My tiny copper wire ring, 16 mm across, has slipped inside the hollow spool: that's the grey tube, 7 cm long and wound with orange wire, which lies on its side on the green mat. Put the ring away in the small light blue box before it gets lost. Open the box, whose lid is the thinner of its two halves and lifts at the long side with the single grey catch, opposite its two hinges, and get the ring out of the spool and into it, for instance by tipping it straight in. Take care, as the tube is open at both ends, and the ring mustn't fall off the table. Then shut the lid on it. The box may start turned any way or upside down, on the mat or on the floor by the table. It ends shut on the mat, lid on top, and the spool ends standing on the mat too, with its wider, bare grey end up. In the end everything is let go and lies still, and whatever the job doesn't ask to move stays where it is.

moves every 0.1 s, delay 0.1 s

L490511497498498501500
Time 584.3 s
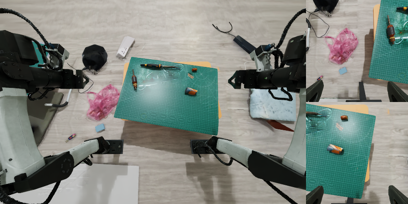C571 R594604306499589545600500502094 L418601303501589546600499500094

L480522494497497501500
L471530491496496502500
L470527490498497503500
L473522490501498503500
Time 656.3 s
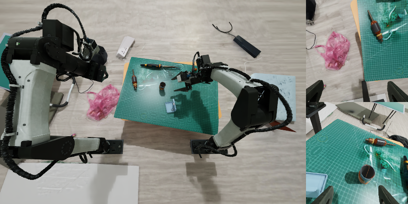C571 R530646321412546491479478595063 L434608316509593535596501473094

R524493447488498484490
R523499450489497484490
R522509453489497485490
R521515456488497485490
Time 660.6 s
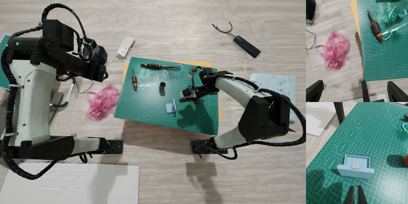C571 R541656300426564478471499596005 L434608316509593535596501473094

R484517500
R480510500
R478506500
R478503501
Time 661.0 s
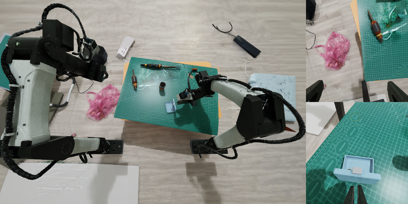C571 R537661299427564477470499595005 L434608316509593535596501473094

R478503501
R478503501
R479505500
R480506501
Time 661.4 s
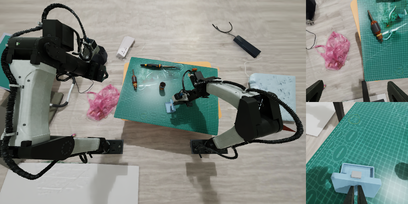C571 R532663298427564477470500595005 L434608316509593535596501473094

R483509501
R485511502
R489514502
R490517502
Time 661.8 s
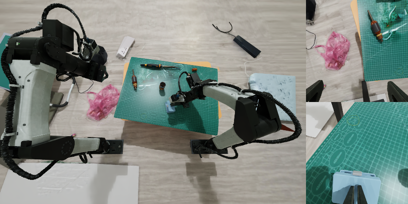C571 R528665297427564478470499596005 L434608316509593535596501473094

R492515501
R493512501
R494506501
R494505500
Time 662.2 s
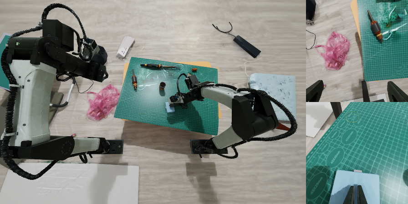C571 R528669297427564478471500596005 L434608316509593535596501473094

R496500498
R497494496
R498480496
R499466496
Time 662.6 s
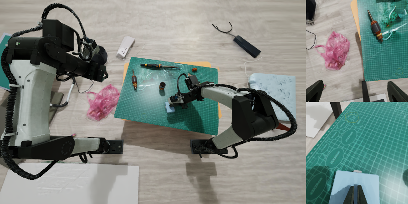C571 R527668297426564478471500596005 L434608316509593535596501473094

R502448493500500500540
R505436493501500500540
R508432490500500500540
R510433485498500500540
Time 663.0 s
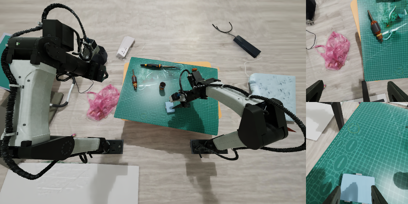C571 R528653296426564480471497596053 L434608316509593535596501473094

R509455486497500499540
R506473488497499499522
R503488490497499499506
R501491494
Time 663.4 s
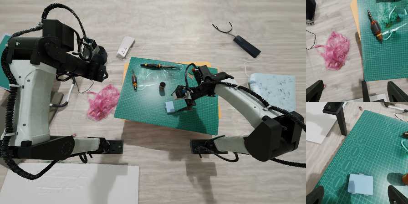C571 R530644293426564479472499596092 L434608316509593535596501473094

R500491498
R500491499
R499491500
R499491500
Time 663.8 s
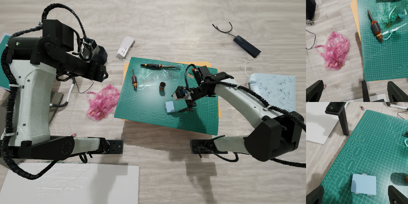C571 R530644292426564477472501596093 L434608316509593535596501473094

R499491500
R499491500
R499491500
R499491500
R499491501
R499492501
R500495500
R500497499
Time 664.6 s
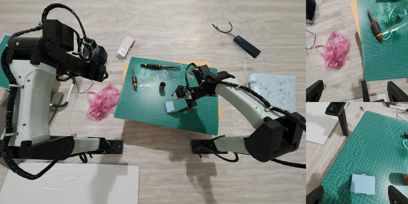C571 R530642292426564478472500596093 L434608316509593535596501473094

R500497499
R500497500
R500497500
R499497500
R499497500
R499497500
R499497500
R499498500
R500498501
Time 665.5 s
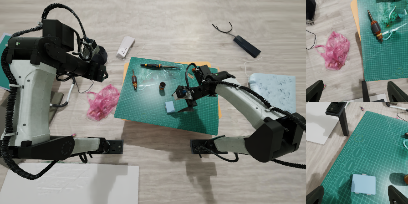C571 R530642292426564478471500596093 L434608316509593535596501473094

hold
hold
hold
hold
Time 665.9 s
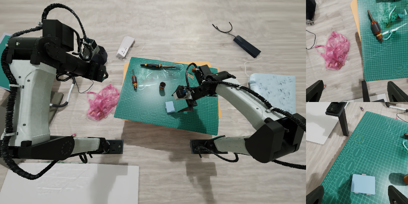C571 R530641292426564478471500596093 L434608316509593535596501473094

hold
hold
hold
hold
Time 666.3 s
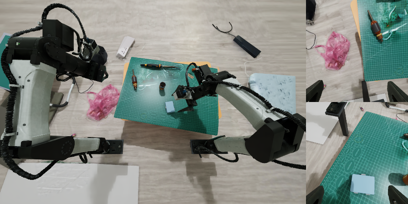C571 R530641292426564478471499596093 L434608316509593535596501473094

hold
hold
hold
hold
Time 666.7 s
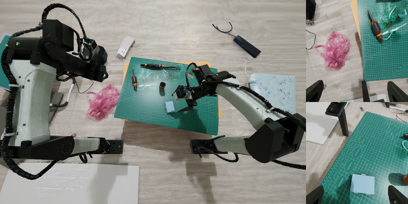C571 R530641292426564478471499596093 L434608316509593535596501473094

done
